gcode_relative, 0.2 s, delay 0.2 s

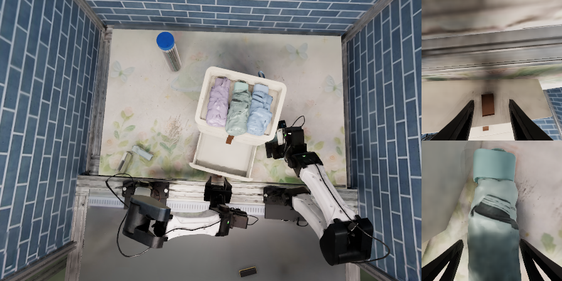R 223 -260 28, 32 6 -95, 25 -97 3, 91. L 58 -3 58, 65 0 -76, 6 100 5, 56. Camera 124 24 926, 11 1 -99, 5 -100 -1

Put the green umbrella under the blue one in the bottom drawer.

T1 G91 G1 X-0.3 Y0.0 Z-0.5 A0.0 B0.2 C0.0 S91.0
T2 G91 G1 X0.0 Y0.0 Z0.0 A0.0 B0.0 C0.0 S55.8
